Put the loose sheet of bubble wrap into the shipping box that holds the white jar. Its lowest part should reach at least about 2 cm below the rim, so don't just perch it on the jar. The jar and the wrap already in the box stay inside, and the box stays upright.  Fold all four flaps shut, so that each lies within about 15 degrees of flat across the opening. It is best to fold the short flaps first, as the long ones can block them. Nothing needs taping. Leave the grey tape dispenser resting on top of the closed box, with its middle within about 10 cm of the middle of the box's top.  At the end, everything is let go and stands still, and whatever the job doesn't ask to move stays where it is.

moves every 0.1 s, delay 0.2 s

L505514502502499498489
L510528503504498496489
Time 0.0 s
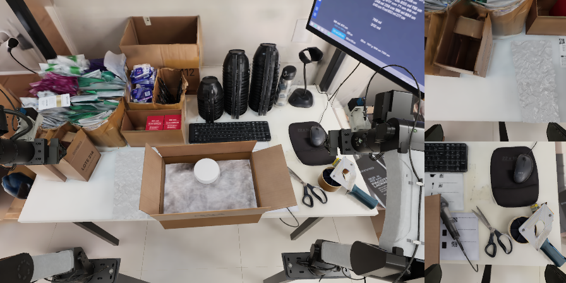C556 R593651349498586551600501502092 L380651346499587550600500503090

L514538501505496494495
L512524497504497495500
L513523497505497494490
L514527502507496494490
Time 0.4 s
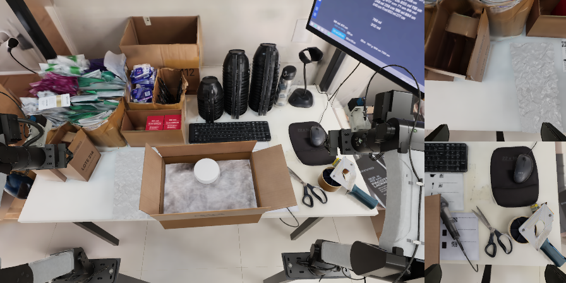C556 R593651349498586551600501502092 L383661347500585552600497505082

L518536500506496492495
L514526498503497494500
L513525499503496494489
L513527503506496494489
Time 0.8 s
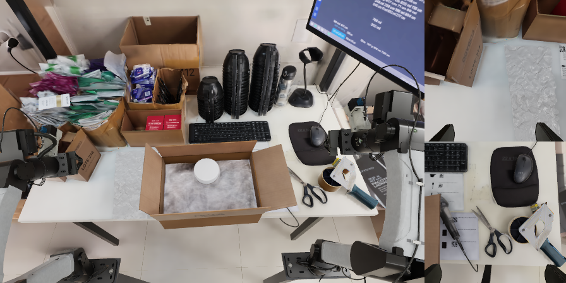C556 R593651349498586551600501502092 L386672348502582557599492507073

L515536501506496493495
L511527498503496494500
L511527498503496494490
L512528502506496494490
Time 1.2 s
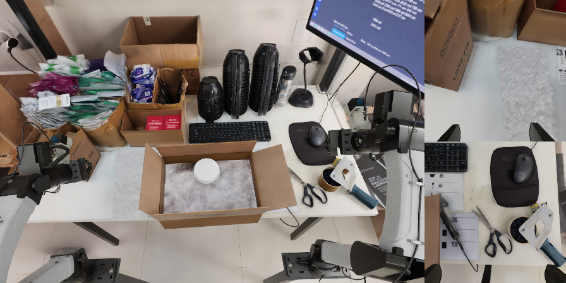C556 R593651349498586551600501502092 L391683350506578563599485509060

L514537501506495493495
L509527498503496495500
L507527498502495495491
L507528503505495496491
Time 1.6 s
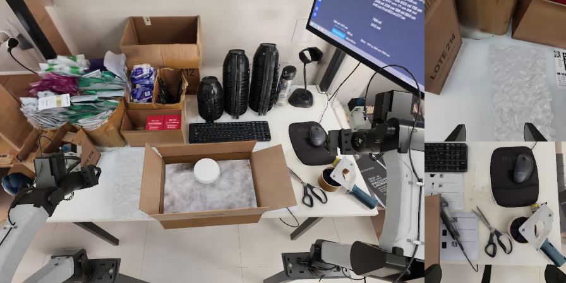C556 R593651349498586551600501502092 L395693350508574566597480510053

L509538502504496495500
L505530498501496497500
L502530498498497498500
L500526502
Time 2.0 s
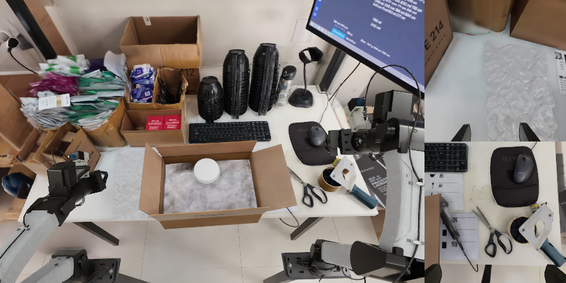C556 R593651349498586551600501502092 L397703351509570571596475512044

L499529502
L500527499
L500521500499499500500
L500515500
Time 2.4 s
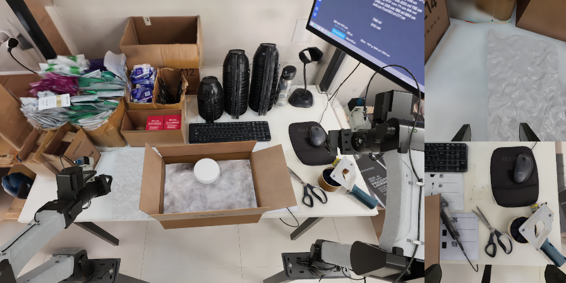C556 R593651349498586551600501502092 L397711353509570571596475513044

L500513499
L500512499
L500511499
L500511499
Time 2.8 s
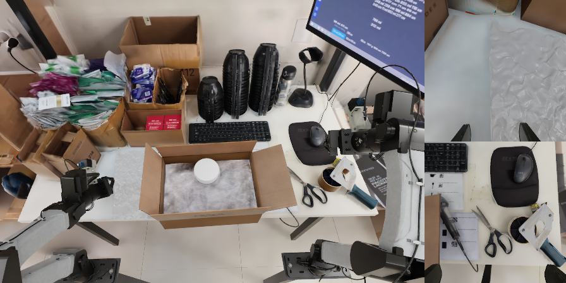C556 R593651349498586551600501502092 L397715353509570571596475513044

L499511500
L499511500
L499508499
L499505498
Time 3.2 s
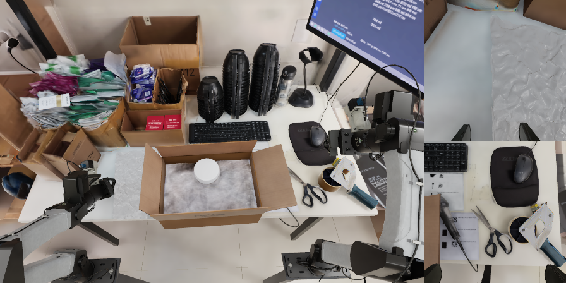C556 R593651349498586551600501502092 L397718353509570571596475513044

L500502499
hold
L499502499
L500502499
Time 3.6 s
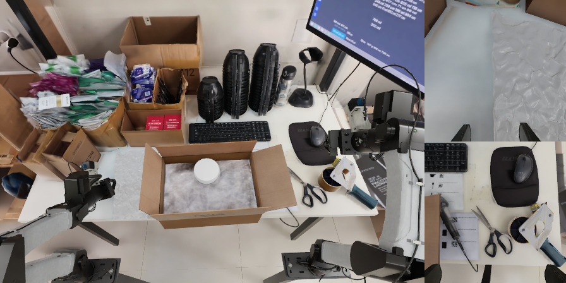C556 R593651349498586551600501502092 L397718353509570571596475513044

hold
hold
hold
L501503500
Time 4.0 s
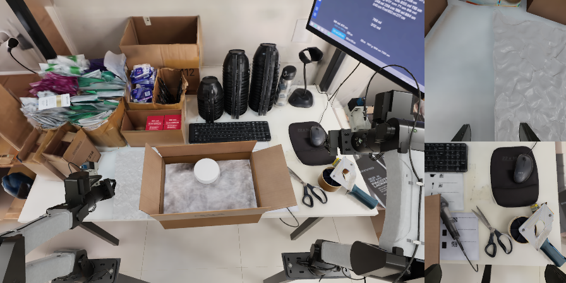C556 R593651349498586551600501502092 L397719353508570571596475514044

L502505500501500499500
L503506499
L503507498
L503507500
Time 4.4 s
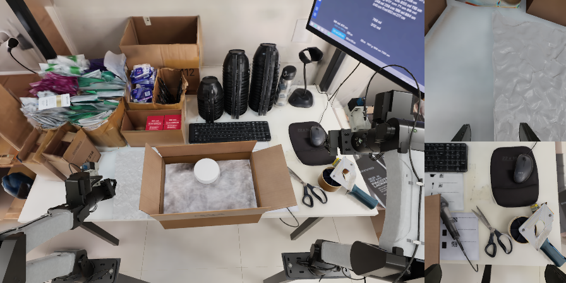C556 R593651349498586551600501502092 L398720353509569572596474513044

L502507500
L501508499
L500508499
L500507499
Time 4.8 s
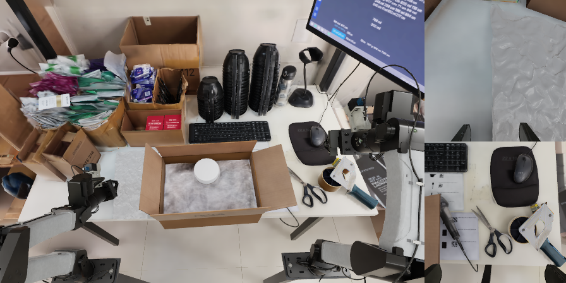C556 R593651349498586551600501502092 L398722353509569572596474513044

L500507499
L500508500
L500507500
L500509498
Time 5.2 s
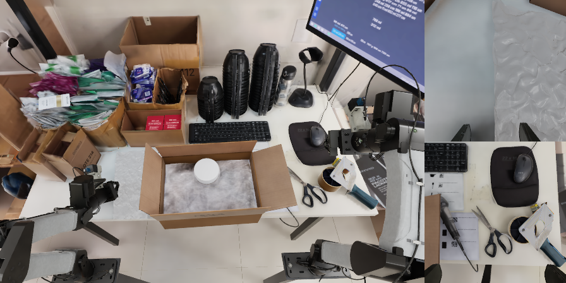C556 R593651349498586551600501502092 L398724354509569572596474513044

L500511496
L500500500500500500500
L500500500500500500500
hold
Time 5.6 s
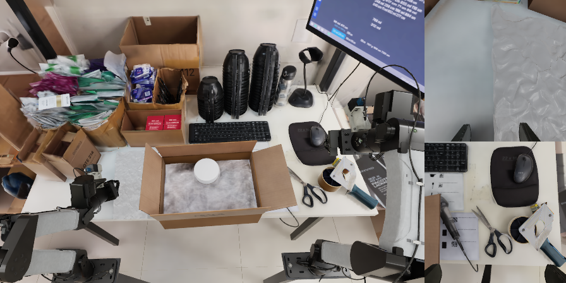C556 R593651349498586551600501502092 L398724355509566574596473513044

hold
L500501499500500500460
L500501499500500500460
L500501499499500500480
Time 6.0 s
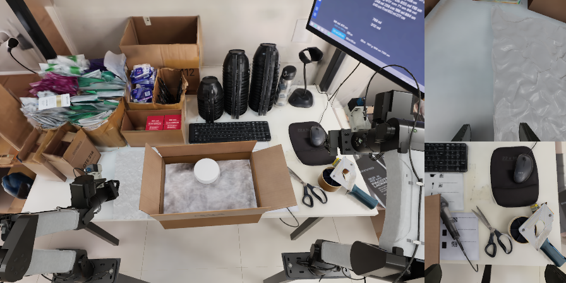C556 R593651349498586551600501502092 L398724355509566575595473512021

L500503498498500500492
L500502498499500500492
L500501499499500500492
hold
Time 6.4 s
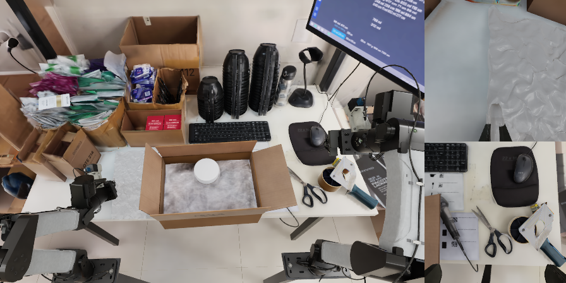C556 R593651349498586551600501502092 L398724355509566575595473513009

hold
hold
hold
hold
hold
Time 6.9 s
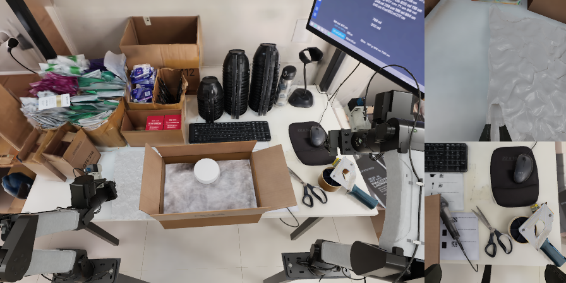C556 R593651349498586551600501502092 L398724355509566575595473513009

L501485499499501500492
L503470497498503501492
L505455500501504500492
L505457510506504500492
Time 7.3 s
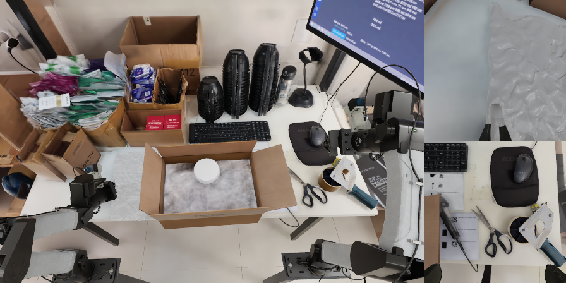C556 R593651349498586551600501502092 L398723350508573567596475515009

L507449517510505500492
L507447513507507500492
L508439511508508500492
L507446515510507499492
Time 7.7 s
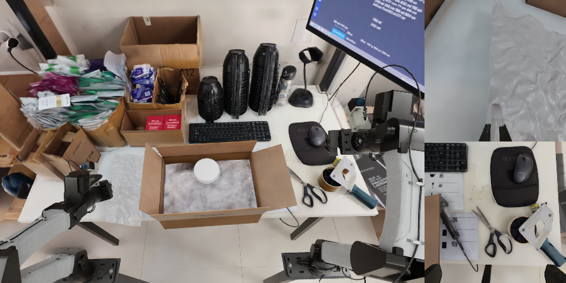C556 R593651349498586551600501502092 L398715349509576565596476514009

L506446514511509499492
L506448510509511499492
L505439510510513499492
L505446513511511499492
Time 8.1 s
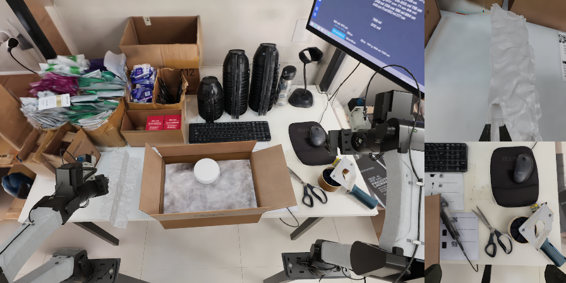C556 R593651349498586551600501502092 L400703349514575564597476507009

L505446512511512500492
L505446508510513500492
L504438508511514500492
L505447510512512499492
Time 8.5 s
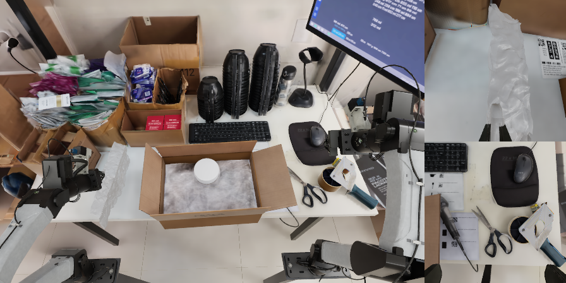C556 R593651349498586551600501502092 L401689350521574564597475497009

L505448509511512499492
L505448505509513499492
L505440507510514500492
L505451509511512500492
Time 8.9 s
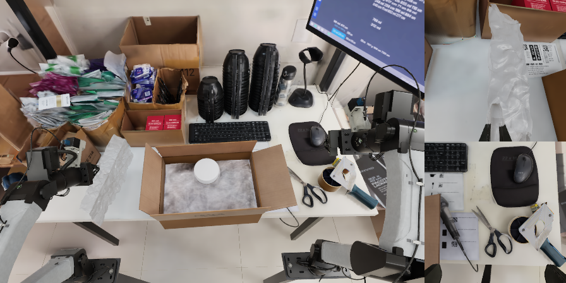C556 R593651349498586551600501502092 L401678349527573563596474488009

L505452508511513500492
L504451505508513500492
L504442506510514500492
L504451508511512500492
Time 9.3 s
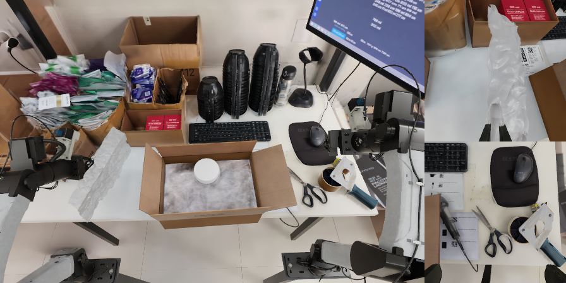C556 R593651349498586551600501502092 L402666349533572561594474479008

L504452506511513500492
L504452504509513499492
L504443506511514500492
L504453506511512500492
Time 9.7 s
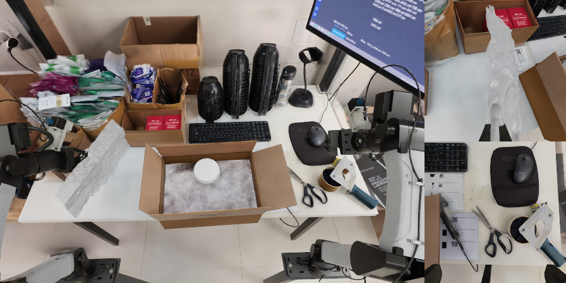C556 R593651349498586551600501502092 L403654349540571558592474469009

L508454504511514500492
L511454500510515499492
L512451502511515499492
L522457497512517499492
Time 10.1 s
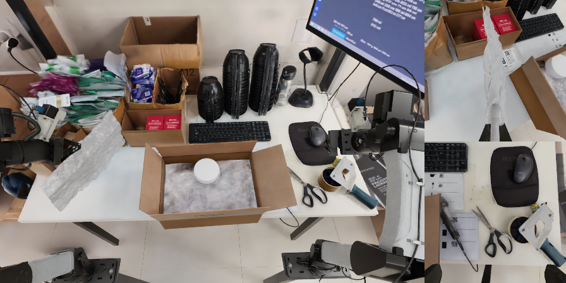C556 R593651349498586551600501502092 L404642348546570554587474459009

L532465493511518499492
L538471489510519499492
L541474488509518498492
L541476487508517498492
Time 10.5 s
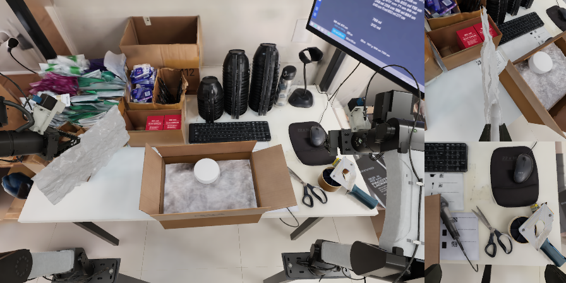C556 R593651349498586551600501502092 L412633345555568550580477444009

L542478486507517497492
L529482492506511497492
L529483492505510497492
R499501500500499500500 L533482491505511498492
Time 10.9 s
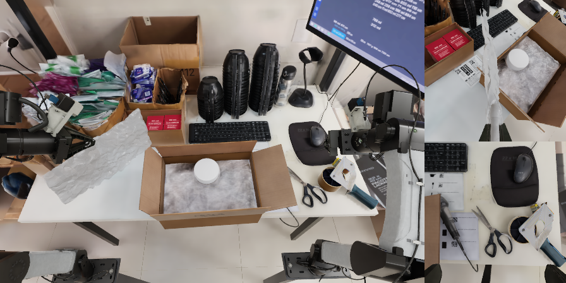C556 R593651349498586551600501502092 L425629340563565541568479429009

L540481488506514498492
L527484493505509498492
R498503500501495501491 L528487495504508498492
R496506500502491501491 L533488495505508498492
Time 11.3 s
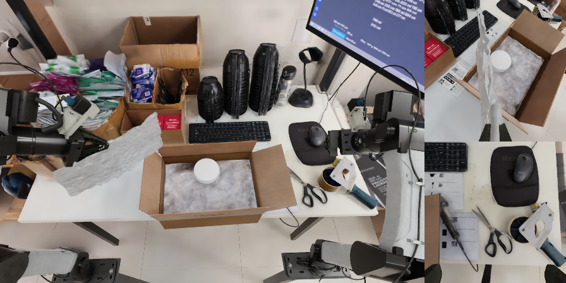C556 R593652349498587550600501502090 L437626335569565532556480420009

R494506500503487502500 L542488493505511498492
R493501500504489502500 L529489497505507497492
R491500500505487502490 L530489499505506497492
R490502501505485502490 L534489497505507497492
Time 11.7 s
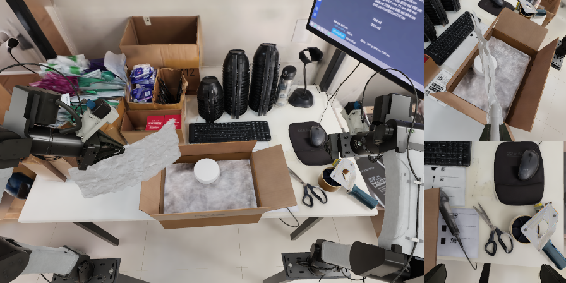C556 R593655349493587549600503509084 L448626331572565525547481414009

R489505500505482503495 L543490494504510497492
R490502501505485502500 L531491499504507497492
R489502501506484502490 L532493499503506497492
R488502501507483503491 L535493497504507497492
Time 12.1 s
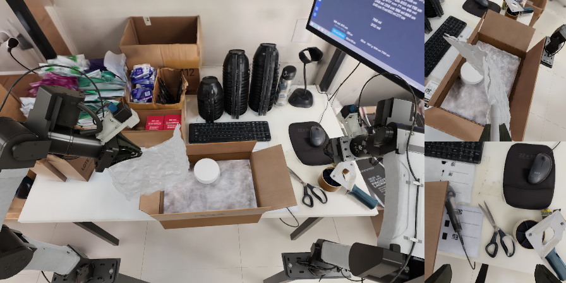C556 R591658349485586548598505522074 L459626329573566518538482409009

R488504500506481503500 L543494494504509497492
R490501501506485503500 L531494499503506497492
R489501502506484503490 L531497500502506497492
R489503502506483503490 L535498498502507497492
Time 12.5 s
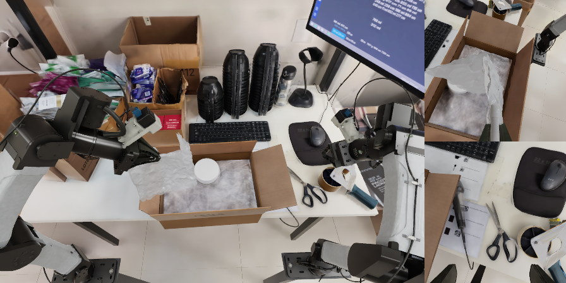C556 R589661348476585548593506535066 L470628326574567511529482406009

R488505502506481503495 L543501494501509497492
R490503503505485503500 L533500498501506497492
R490505503505484504490 L530505499500506497492
R490507503505483504490 L530508498500507497492
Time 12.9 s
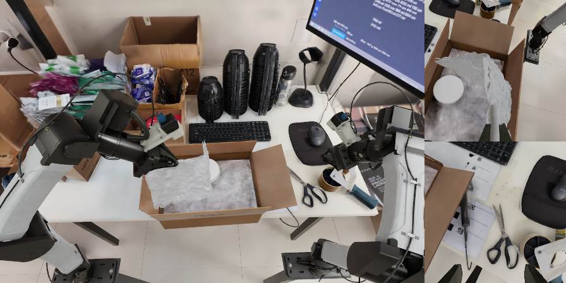C556 R587663348468583546587506548056 L481632324572569503522481404009

R489509502505481504495 L533513494499509497492
R488509502505480504490 L530525494497509499492
R488509501505480505490 L526533494495509500492
R488509500504480505495 L523537493494509500492
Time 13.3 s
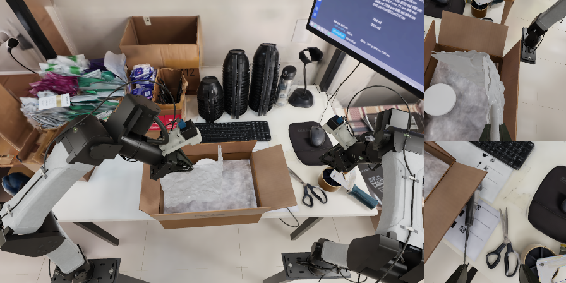C556 R585666349460581543579506561042 L489638323572569498516480403009

R490506500504485504500 L518525494496508499492
R490505501505485504490 L514526494496507498492
R489506500504484505490 L513528495497507496492
R489509500504482506495 L511535493496507497492
